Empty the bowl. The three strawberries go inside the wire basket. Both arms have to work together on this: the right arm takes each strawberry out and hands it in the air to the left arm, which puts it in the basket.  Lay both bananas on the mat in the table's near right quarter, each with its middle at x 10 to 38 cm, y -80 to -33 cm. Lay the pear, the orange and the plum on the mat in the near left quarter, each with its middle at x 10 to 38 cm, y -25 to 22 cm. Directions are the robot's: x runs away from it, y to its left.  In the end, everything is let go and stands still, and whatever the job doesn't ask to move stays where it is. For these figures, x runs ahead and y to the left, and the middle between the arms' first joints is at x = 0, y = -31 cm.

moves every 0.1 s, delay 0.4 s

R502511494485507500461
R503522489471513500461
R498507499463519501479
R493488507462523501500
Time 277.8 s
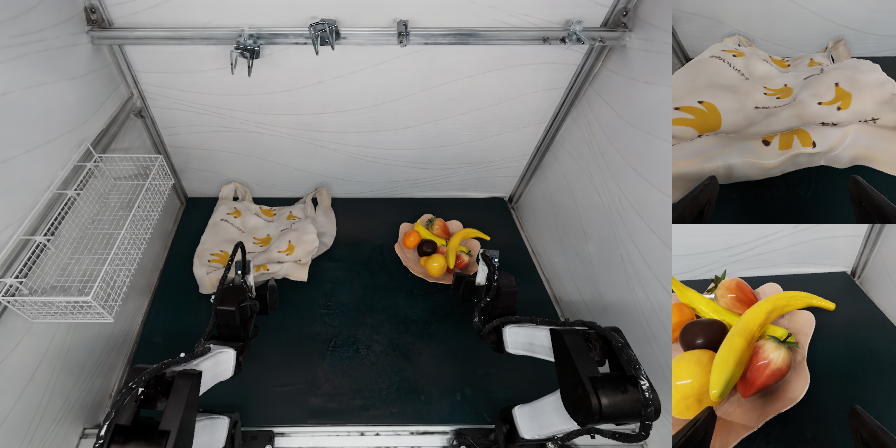C550 R594704381510543590599501489094 L448699372500537593600501499094

R490480510457526500500
R489486504451527498500
R492494493448526496500
R492493488447524494500
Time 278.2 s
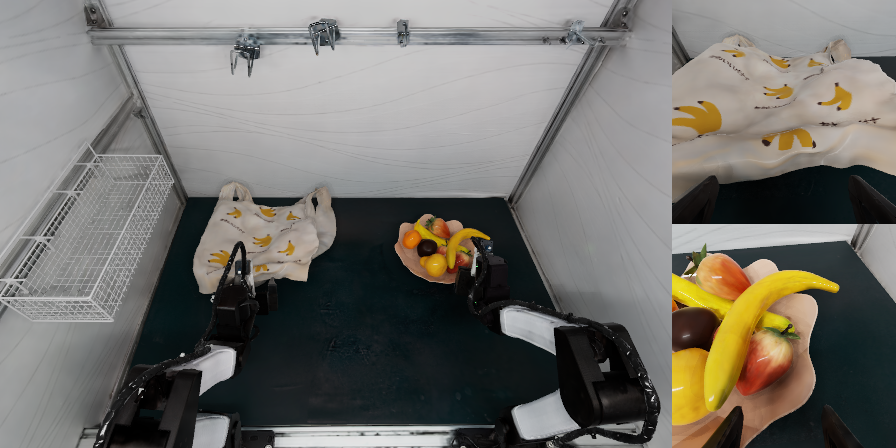C550 R592703385516560578598499481055 L448699372500537593600501499094

R491489501461519495500
R490486514474514496500
R497494500482509496500
R505504479485506495500
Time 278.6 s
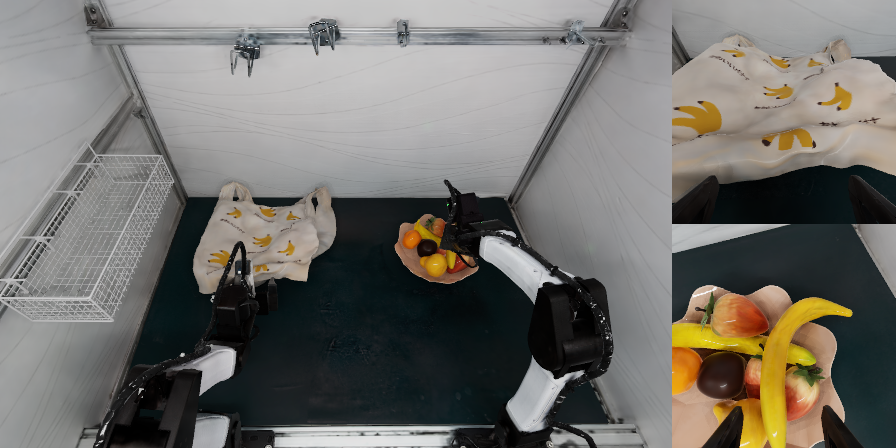C550 R585692399525582552593494464055 L448699372500537593600501499094

R509507468486504495500
R507503478491503496500
R505501485494502496500
R505501488496502496500
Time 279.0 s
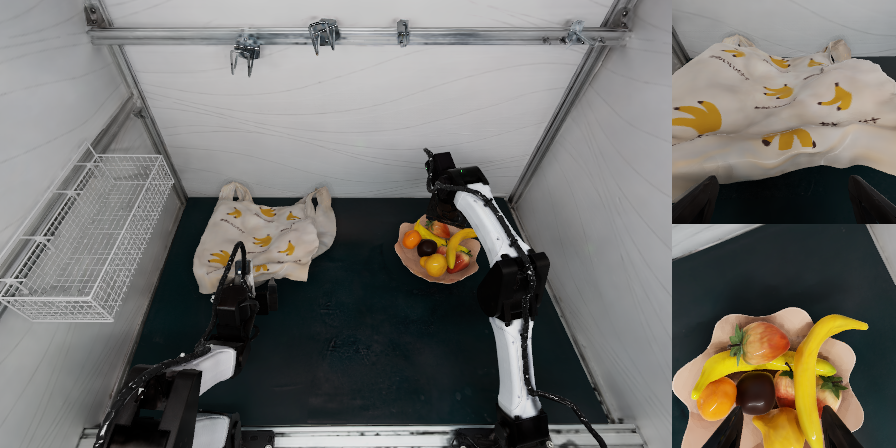C550 R579687411529590534589489455055 L448699372500537593600501499094

R504500491497501497500
R502500495498501498500
R501498497
R500497499
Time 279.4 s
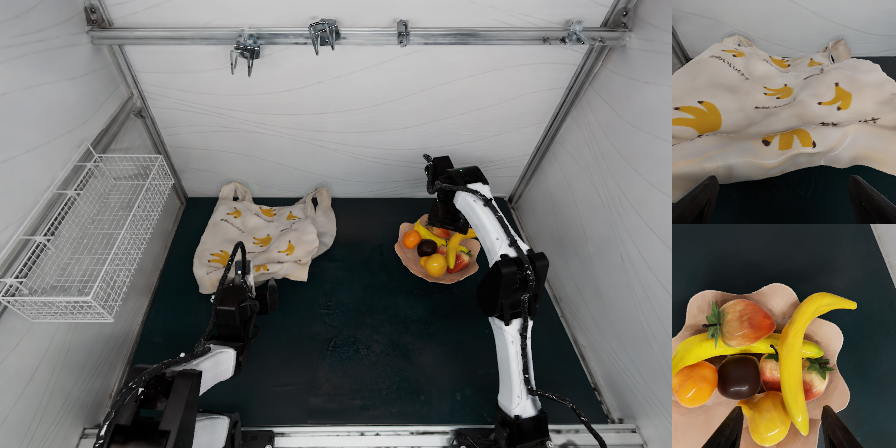C550 R581689406531591526587483454055 L448699372500537593600501499094

R500497502
R499497503
R499497503
R500499502
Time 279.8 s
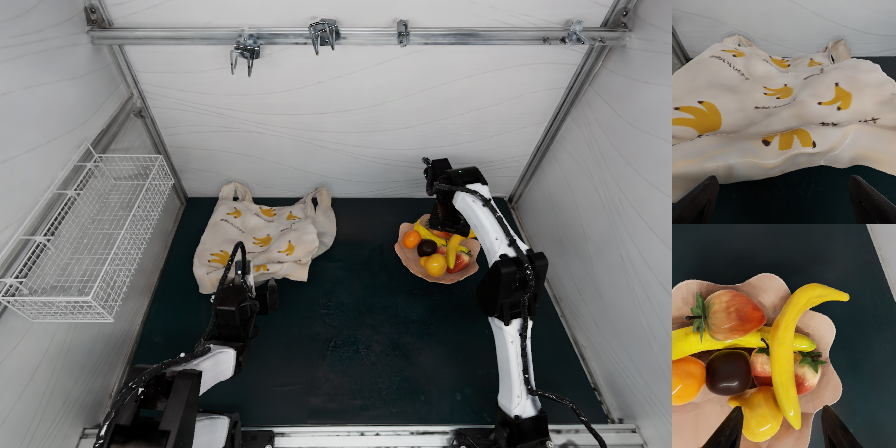C550 R581689404533592523586480454055 L448699372500537593600501499094

hold
R500502501
R500502501
R500502500
